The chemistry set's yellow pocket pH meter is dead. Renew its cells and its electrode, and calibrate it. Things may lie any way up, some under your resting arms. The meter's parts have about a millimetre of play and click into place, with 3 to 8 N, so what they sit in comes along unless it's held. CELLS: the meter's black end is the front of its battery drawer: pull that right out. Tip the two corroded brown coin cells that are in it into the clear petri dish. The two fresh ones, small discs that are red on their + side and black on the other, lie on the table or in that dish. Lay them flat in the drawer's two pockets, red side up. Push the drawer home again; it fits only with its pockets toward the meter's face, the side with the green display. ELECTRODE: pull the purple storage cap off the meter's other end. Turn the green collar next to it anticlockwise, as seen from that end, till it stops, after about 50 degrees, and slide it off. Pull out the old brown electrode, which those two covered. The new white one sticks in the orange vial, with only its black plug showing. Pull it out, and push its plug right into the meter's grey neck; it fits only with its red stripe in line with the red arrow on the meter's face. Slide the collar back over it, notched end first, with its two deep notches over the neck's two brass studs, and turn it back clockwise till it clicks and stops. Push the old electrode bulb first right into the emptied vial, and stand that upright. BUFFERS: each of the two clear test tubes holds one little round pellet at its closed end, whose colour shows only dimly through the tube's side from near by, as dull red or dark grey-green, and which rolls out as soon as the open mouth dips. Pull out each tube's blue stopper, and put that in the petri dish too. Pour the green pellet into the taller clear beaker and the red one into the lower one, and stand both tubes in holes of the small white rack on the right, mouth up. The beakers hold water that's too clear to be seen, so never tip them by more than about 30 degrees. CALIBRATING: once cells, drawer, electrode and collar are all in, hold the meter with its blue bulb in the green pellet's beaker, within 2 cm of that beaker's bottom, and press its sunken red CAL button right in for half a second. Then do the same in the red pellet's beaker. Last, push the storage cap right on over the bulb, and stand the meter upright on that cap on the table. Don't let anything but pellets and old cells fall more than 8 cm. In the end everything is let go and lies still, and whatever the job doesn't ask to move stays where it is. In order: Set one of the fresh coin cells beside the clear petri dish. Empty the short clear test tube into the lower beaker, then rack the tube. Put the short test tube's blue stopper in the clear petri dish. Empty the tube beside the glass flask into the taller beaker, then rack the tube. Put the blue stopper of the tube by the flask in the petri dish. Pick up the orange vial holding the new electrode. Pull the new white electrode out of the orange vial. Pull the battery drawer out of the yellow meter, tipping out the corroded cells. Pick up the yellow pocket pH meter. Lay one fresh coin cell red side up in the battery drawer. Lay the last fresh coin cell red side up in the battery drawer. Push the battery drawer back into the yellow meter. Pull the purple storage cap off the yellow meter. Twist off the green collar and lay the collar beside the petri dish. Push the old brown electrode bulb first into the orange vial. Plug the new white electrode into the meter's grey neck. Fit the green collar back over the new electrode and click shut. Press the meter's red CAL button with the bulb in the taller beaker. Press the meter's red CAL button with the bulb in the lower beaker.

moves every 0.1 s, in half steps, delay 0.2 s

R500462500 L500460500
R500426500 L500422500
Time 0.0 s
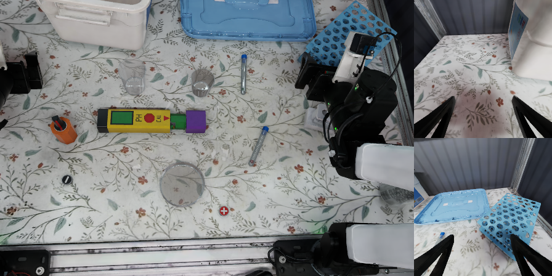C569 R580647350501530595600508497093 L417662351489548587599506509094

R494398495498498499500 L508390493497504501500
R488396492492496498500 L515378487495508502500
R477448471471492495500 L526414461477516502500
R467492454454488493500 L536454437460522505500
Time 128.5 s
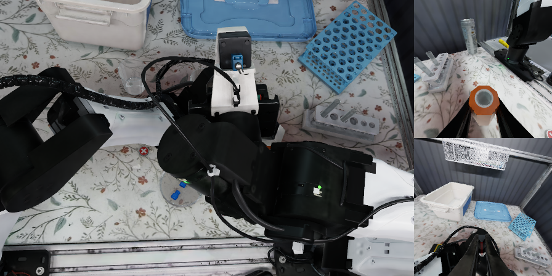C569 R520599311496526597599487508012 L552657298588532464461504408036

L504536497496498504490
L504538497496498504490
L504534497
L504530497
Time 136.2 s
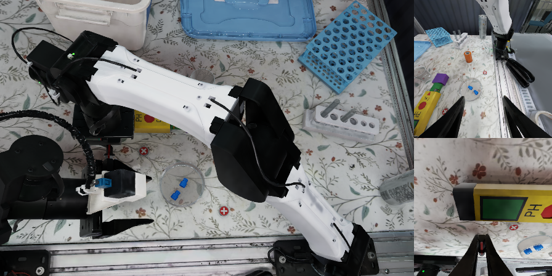C569 R473666305497599490600504505012 L495639273589545508509500400062

R497526474489496499490
R500526473487496498490
R501526471487496498490
R504522470487496498490
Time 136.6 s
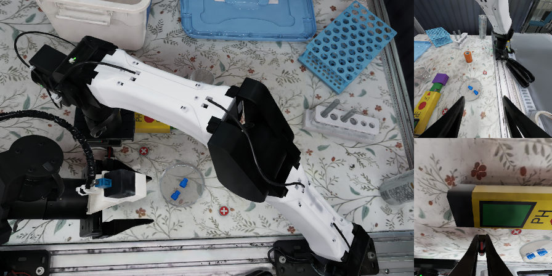C569 R473669305497599490600504505012 L495639273589545508509500400062

R504518470487496498490
R503514472487496498490
R500510473487496498490
R501510471487496498490
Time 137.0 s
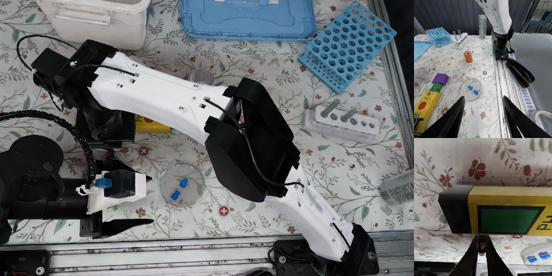C569 R473671304497599490600503505012 L495639273589545508509500400062

R502510474490496497490
R504506479492496498490
R505504485495498497490
R507504490
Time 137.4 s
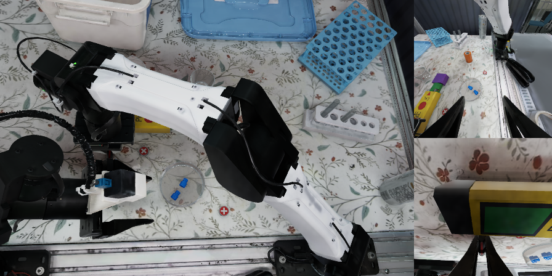C569 R472671303496599487600504505012 L495639273589545508509500400062

R506502496
R505502498
hold
hold
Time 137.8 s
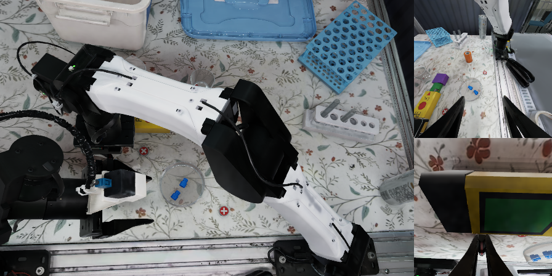C569 R473672301497599485600504506012 L495639273589545508509500400062

hold
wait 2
R499498502500498500523
R499498502500498500523
R499498502500500500517
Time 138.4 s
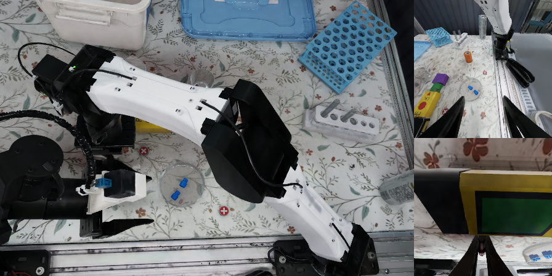C569 R473672301498599484600503506014 L495639273589545508509500400062

R496498503
R496498503
R496498503
R496482507 L471500508500500504508
R497468510 L443498516502498510508
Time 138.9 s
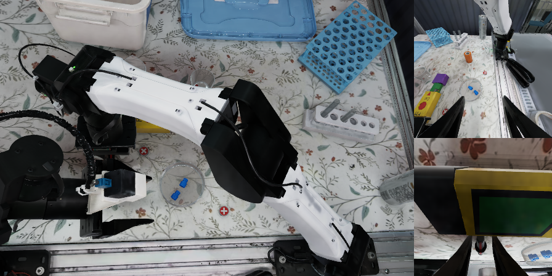C569 R474672301499599484600502506033 L495639273589545508509500400062

R498458513 L419498520504498515505
R516454512 L409508508501504521500
R535454511 L404522495495510524500
R545458509 L414530484490512524500
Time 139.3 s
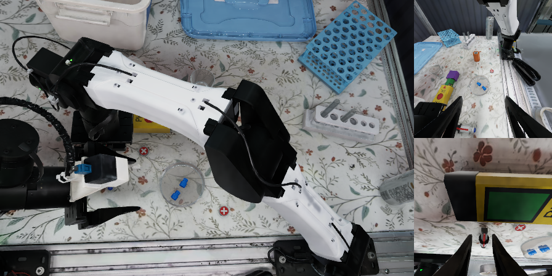C569 R472668302497599485600504507033 L488635280588545516515505401070

R563446513502504501500 L421532474487516522500
R573428519504504504500 L430530470486518520500
R569424519507504508500 L438526472486518515500
R564426523510506512500 L442524473486518511500
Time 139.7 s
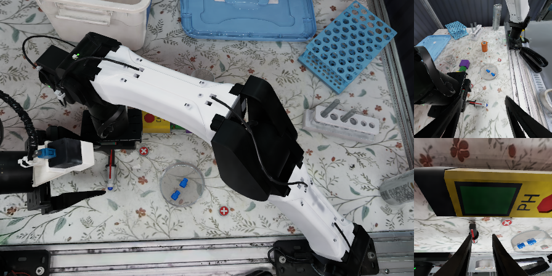C569 R479666301502598482600499507033 L474635285582554520518509402070

R571440520511508510500 L444524474485520508500
R568450516512508508500 L450520475485518504500
R564448519512508508500 L455526487485520499500
R564446520513506509500 L461530498486522493500
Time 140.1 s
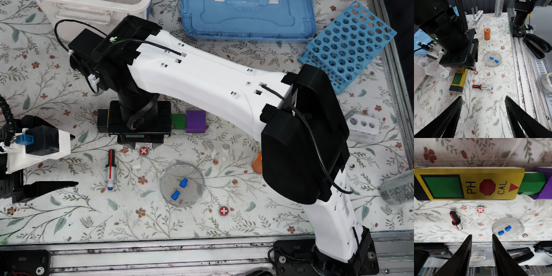C569 R492657302501598482600500503033 L463639289577562517516508402070

R567446518513504506500 L464530509485520490500
R547458517511504505500 L482536518487518482500
R524472514509502504500 L497536523491516478500
R513484509507500504500 L508536533492512471500
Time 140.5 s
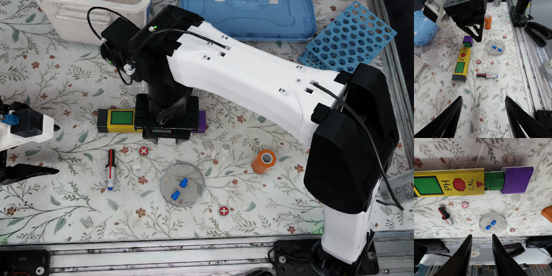C569 R501651303499599484600501500033 L455645295576565509510503401070

R513488506 L509522522495508475500
R513488506 L513520529497504474500
R510486507505500503500 L519522534498502472500
R507486508505502503500 L522534546493500470500
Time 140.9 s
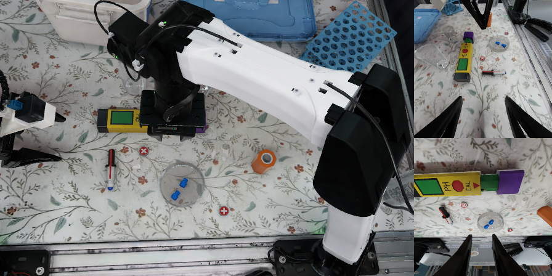C569 R503650303498599485600502500033 L454653302580560503503501400070

R503488508505502503500 L521522526491500473500
R502494505 L521518526493498474500
L522514522495498475500
L522518524492498476500
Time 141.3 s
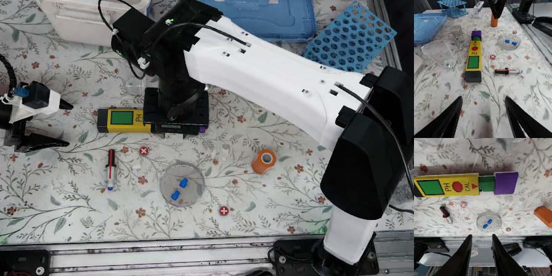C569 R504648304497599487600503500033 L454660312584554504502503400070

L521518517489498477500
L519512512487498478500
L517502497486498479500
L523500485483498480500
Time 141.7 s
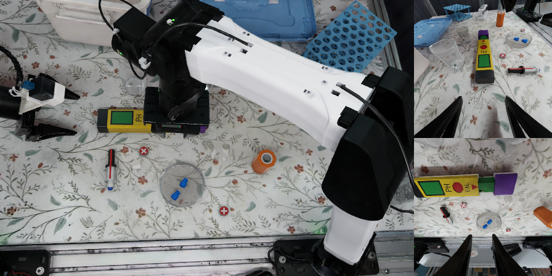C569 R504648304497599488600503500033 L455664319587550506502508400070

L528498476481498484500
L529500472481498484500
L529504468479498485500
L527506464476498486500
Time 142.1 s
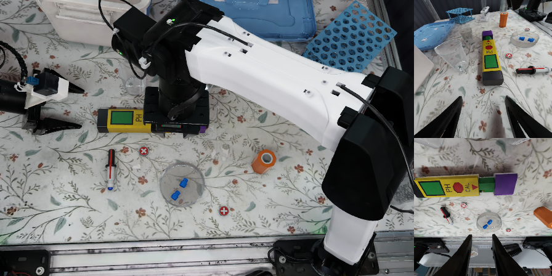C569 R504648304497599488600503500033 L457665323588548507502511401070

L527508464476498486500
L525508463476498486500
L518506460474498485500
L513504460473498487500
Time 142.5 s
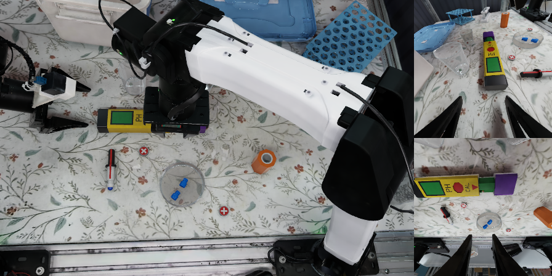C569 R504648304497599488600503500033 L460666324588547507502512401070

L512502459475498488500
L510502458475498488500
L510502458475498488500
L509500464479500489500
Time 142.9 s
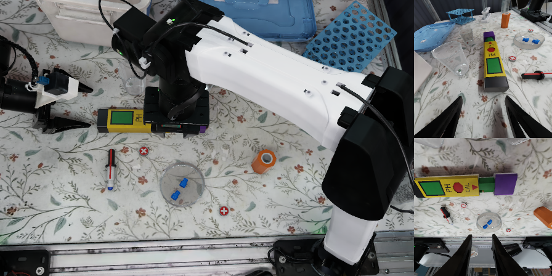C569 R504648304497599488600503500033 L461667324588546507503511401070

L506500474484500492500
L504498482489500495500
L502500487492500498500
L501500494
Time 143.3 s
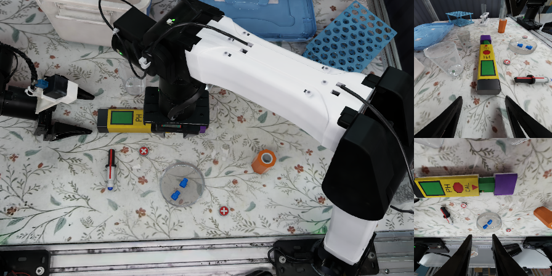C569 R504648304497599488600503500033 L462667320590543504503503400070

hold
hold
hold
hold
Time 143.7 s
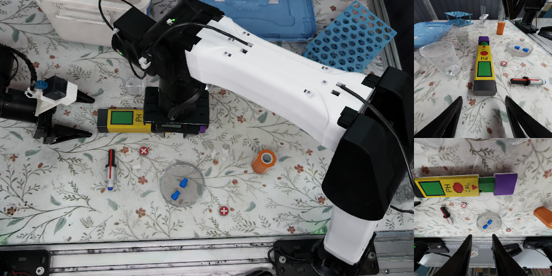C569 R504648304497599488600503500033 L462667319591542503503500400070

L511506501
L519512498
L523514498504498502500
L515510505506498501500
L511504514509496500500
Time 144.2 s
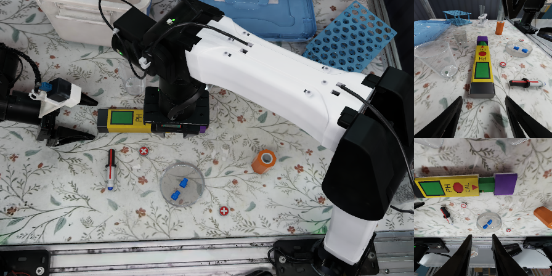C569 R504648304497599488600503500033 L464668317591542502503498400070

L510500521511496501500
L514502516509498500500
L513500515509498500500
L513500515509498500500
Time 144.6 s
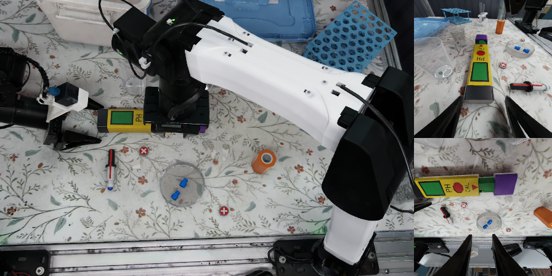C569 R504648304497599488600503500033 L467670316591542502504497400070

L511502514509498500500
L507500513508500502500
L505498513508500502500
L500498513508498502500
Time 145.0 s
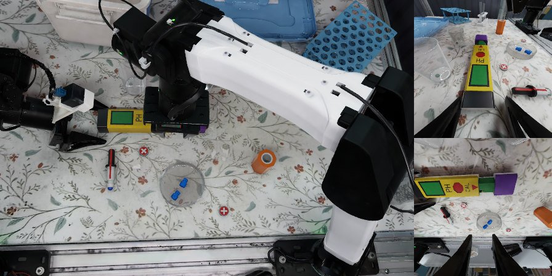C569 R504648304497599488600503500033 L469670317591542502504497400070

L500498513508498502500
L498498513508500502500
L499498511508500502500
L497498510508500502500
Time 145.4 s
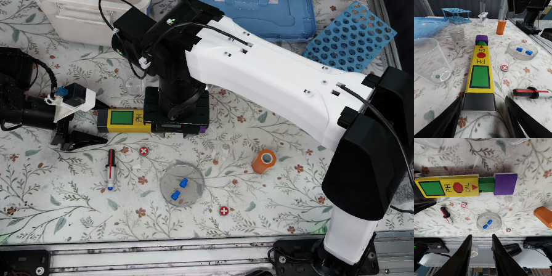C569 R504648304497599488600503499033 L469670317591542502504497400070

L497500510506500501500
L498500508
L497500505
L497500505
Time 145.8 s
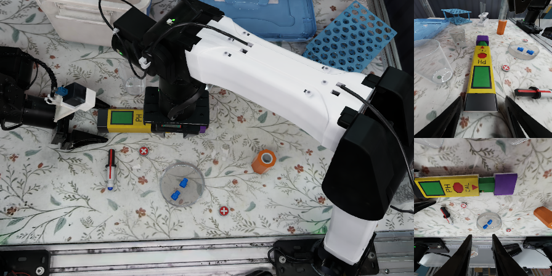C569 R504648304497599488600503499033 L469670318591542503504498400070

L498500504
L498500504
L498500504
hold
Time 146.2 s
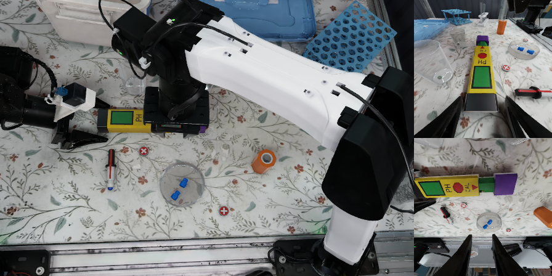C569 R504648304497599488600503499033 L469670318591542503504499400070

hold
hold
hold
L500502500500500500460
L500502500500500500460
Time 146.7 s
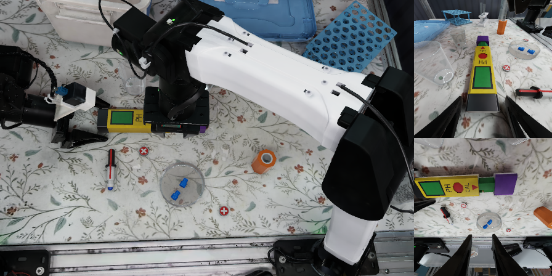C569 R504648304497599488600503499033 L469670318591542503504500400070

L500502500500500500460
L500502500499500502460
L500500500499500502460
L500502500499500502460
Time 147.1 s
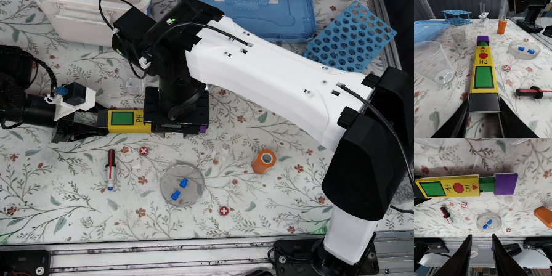C569 R504648304497599488600503499033 L469670318591542503504500400043

R511498492496486507527 L498476499
R522498487495472515527 L500452500
R532494480492462521513 L511442487508508502490
R530478479493454528500 L526440475517518502490
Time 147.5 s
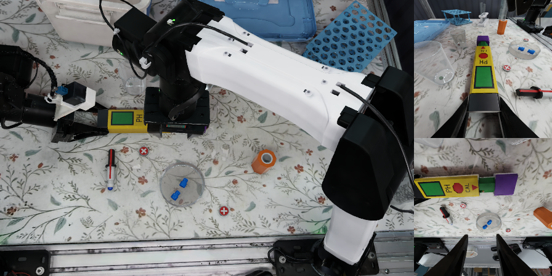C569 R505649304497599487600503501053 L469670318591542503504499400044

R521468481494450535500 L544446461525530499490
R522472478494446535500 L555454452530536497490
R523476476492446534500 L561454454537536494490
R525478472492444534500 L562452457543532490490
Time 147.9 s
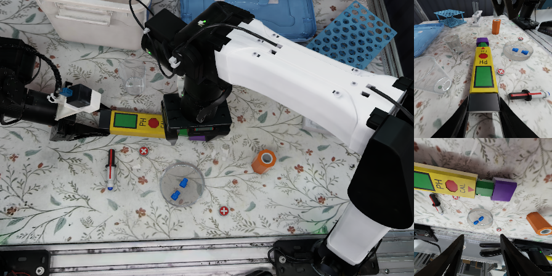C569 R511649302492598480598512518059 L472665315588547498495506400044

R525478472492444534500 L562454457546528485490
R527476469489444535500 L563456460547526481490
R528476467489444535500 L564454465551524478490
R530476461488444532500 L567452469555522476490
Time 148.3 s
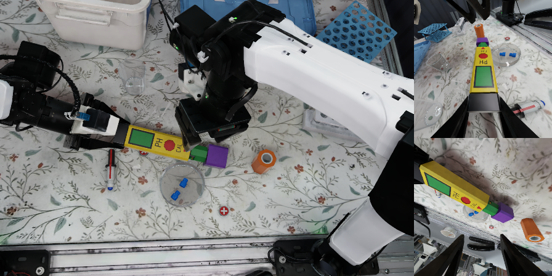C569 R517647300484595474589526539059 L481662307587549492478524405044

R533478456487444531500 L567450469555518474490
R534478454486444533500 L568448471556516472490
R535480453486444533500 L568446471557512470490
R534482450486446533500 L567442473559510467490
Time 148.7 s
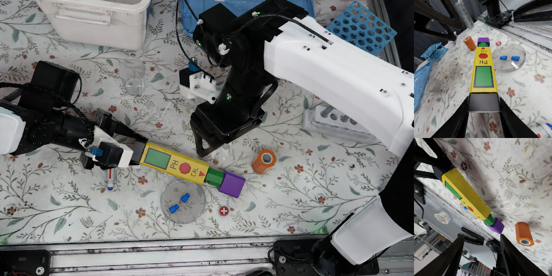C569 R521646298479591465573538556059 L490661298588546491468545416044

R531484446486446533500 L566438470560506465490
R529486447487450531500 L562434475558504464490
R522484455487460527500 L550434489549502469490
R521486453487460527500 L534436508538498472490
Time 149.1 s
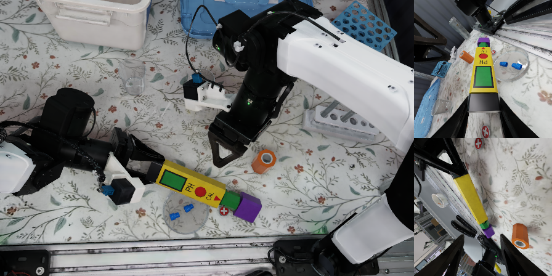C569 R527646294478587455553549569059 L498660289591541494466564431044

R522488451487460527500 L522440520528496476490
R521490453487464522500 L514450516519498480490
R511492456489476517500 L512456508513500482490
R503494462491486513500 L511460505512500484490
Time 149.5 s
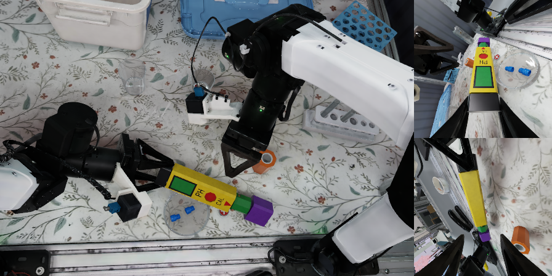C569 R530647291479583448535556575059 L502658288593536499470574440044

R498498463491492509500 L512460504512500486490
R494498468493494510500 L512464504512502486490
R489500472496496509500 L509466504511502487490
R487502471496496509500 L507472504510502489490
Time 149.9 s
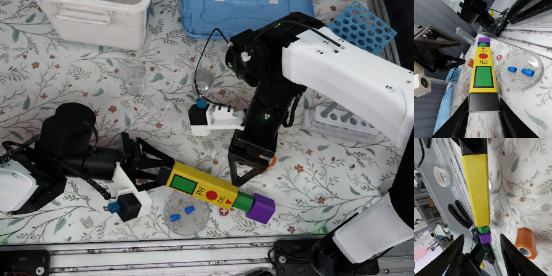C569 R532648288480581445529559576059 L502656288594534500472576441044

R488500474496496509500 L504478502506502492490
R488494479496498509500 L503488499504502496490
R489490481496498507500 L502496496
R491490482496498507500 L500500496
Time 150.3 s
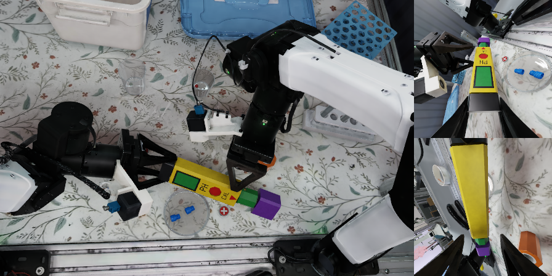C569 R531650286480581444528559576059 L503653289595530502476579444044

R492488480495498506500 L500500496
R494488481495498506500
R495490482495498506500
R498492486
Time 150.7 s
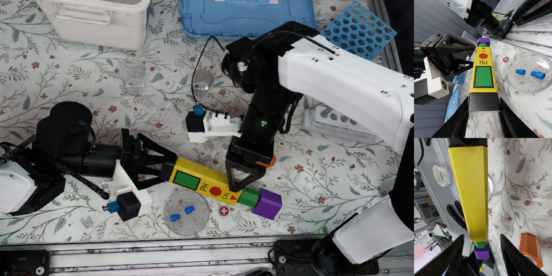C569 R531650286480581444526559576059 L503652289596529501476580445044

R500496491 L501504498
R501496494
R503498495
R504498497
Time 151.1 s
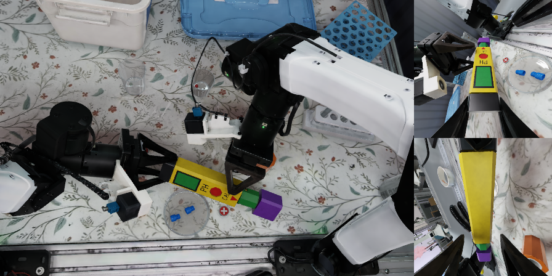C569 R530649284477579443525561575059 L503652289596529501476580445044

hold
hold
hold
hold
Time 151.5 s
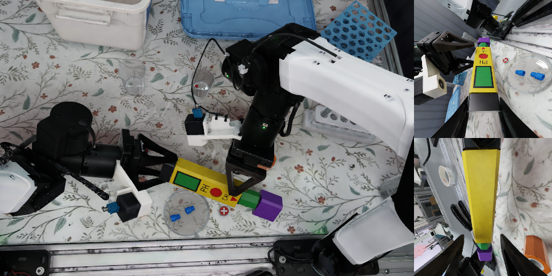C569 R530649284478579442524562575059 L503652289596529501476580445044

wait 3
R505506498502504501500
R512512495503506504500
R514522485503506508500
R509526487504508511500
R501524494505506512500
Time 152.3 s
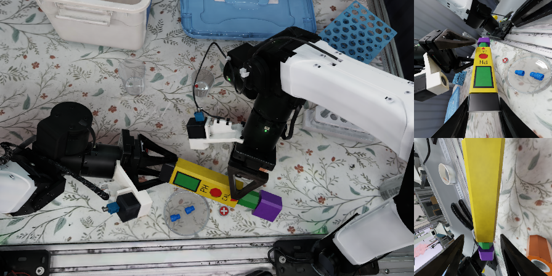C569 R532650282478578441525562574059 L503652289596529501476580445044

R491522500508504511500
R486520502509502509500
R484520501507502508500
R485518499506502505500
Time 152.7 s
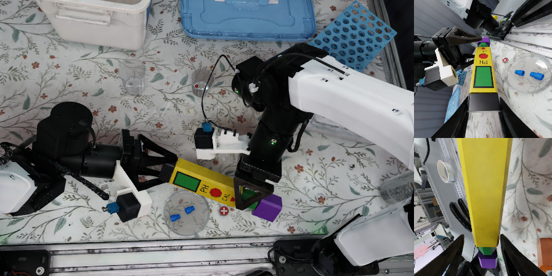C569 R533653278476577442525563573059 L503652289596529501476580445044

R485516499504502504500
R487516500504504504500
R487516500504504504500
R488514501503504504500
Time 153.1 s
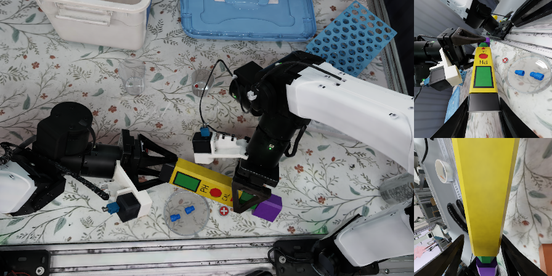C569 R533655278475578442523563574059 L503652289596529501476580445044

R487508503503504504500
R488506505503504504500
R491506504
R492506503
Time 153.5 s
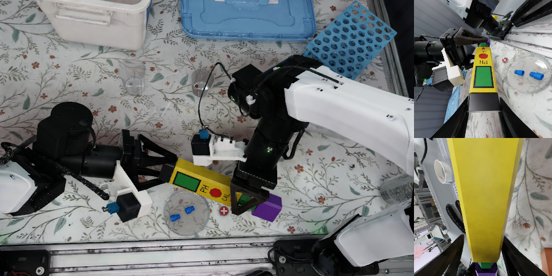C569 R532656277474578443523563574059 L503652289596530501476580445044

R492506503
R492504503
R495502502
hold
